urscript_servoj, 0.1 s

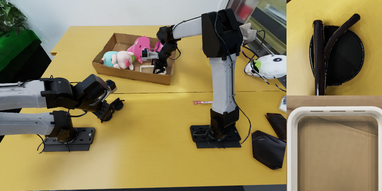R joints 23 125 93 -48 -23 -67, 390 -72 28, 0 42 -91, 100 3 1, 74. L joints -62 45 21 -40 -11 -22, 115 159 41, 36 -29 -89, -62 -79 0, 61. Camera -198 3 551, 60 -1 -80, -2 -100 0
servoj([0.3985, 2.1777, 1.6206, -0.8341, -0.3964, -1.1707]) # right
rq_move(55) # right
servoj([-1.0839, 0.7911, 0.3667, -0.7039, -0.1859, -0.3849]) # left
rq_move(91) # left

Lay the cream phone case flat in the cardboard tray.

servoj([0.3936, 2.2116, 1.6023, -0.8234, -0.3973, -1.1758]) # right
rq_move(89) # right
servoj([-1.0520, 0.8486, 0.3113, -0.5602, -0.1600, -0.3323]) # left
rq_move(89) # left
